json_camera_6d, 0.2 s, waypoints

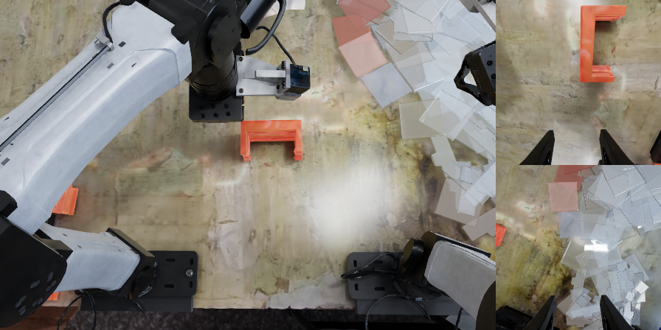R 298 -118 540, -9 -4 100, 90 -42 7, 45. L -35 -92 599, 5 15 99, 0 99 -15, 46. Camera 708, -6 -25 -97
{"right": {"position": [0.298, -0.118, 0.540], "rotation": [-0.417, -0.906, -0.074, 0.905, -0.421, 0.066], "gripper": 0.045}, "left": {"position": [-0.035, -0.092, 0.599], "rotation": [0.999, -0.012, -0.053, 0.004, 0.988, -0.153], "gripper": 0.046}}

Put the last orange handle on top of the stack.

{"right": {"position": [0.299, -0.119, 0.540], "rotation": [-0.427, -0.901, -0.076, 0.900, -0.432, 0.060], "gripper": 0.046}, "left": {"position": [-0.037, -0.089, 0.597], "rotation": [0.998, -0.009, -0.061, -0.001, 0.986, -0.169], "gripper": 0.046}}
